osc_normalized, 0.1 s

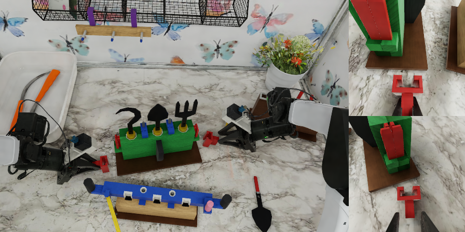R 410 -200 43, 12 81 -57, 99 -17 -3, 29. L 326 167 26, 15 -81 -57, -98 -18 0, 12. Camera 1 -4 698, 59 -7 -80, -3 -100 6

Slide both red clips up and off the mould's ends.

[-0.033, 0.044, 0.051, -0.001, 0.006, -0.078, 0.37, 0.000, 0.000, 0.000, 0.000, 0.000, 0.000, 1.00]
